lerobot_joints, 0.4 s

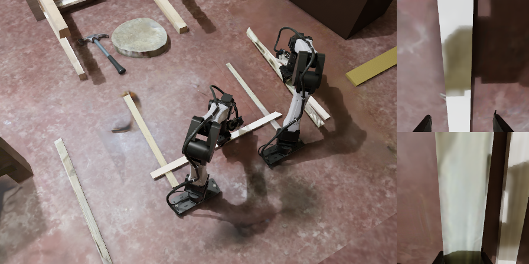R joints -39 110 82 -62 1 -35, 276 -440 76, 0 -1 -100, -6 -100 1, 31. L joints -50 92 57 -56 2 41, 165 18 60, -2 0 -100, -100 1 2, 56. Camera -378 419 1292, 44 -24 -87, -49 -87 0
{"right_j1.pos": -38.6, "right_j2.pos": 109.5, "right_j3.pos": 81.6, "right_j4.pos": -62.1, "right_j5.pos": 0.8, "right_j6.pos": -34.6, "right_grip.pos": 33, "left_j1.pos": -50.1, "left_j2.pos": 92.0, "left_j3.pos": 56.7, "left_j4.pos": -56.0, "left_j5.pos": 1.5, "left_j6.pos": 40.6, "left_grip.pos": 61}

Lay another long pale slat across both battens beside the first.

{"right_j1.pos": -38.6, "right_j2.pos": 109.5, "right_j3.pos": 81.6, "right_j4.pos": -62.1, "right_j5.pos": 0.8, "right_j6.pos": -34.6, "right_grip.pos": 0, "left_j1.pos": -50.0, "left_j2.pos": 90.8, "left_j3.pos": 58.6, "left_j4.pos": -56.8, "left_j5.pos": 1.3, "left_j6.pos": 40.7, "left_grip.pos": 60}
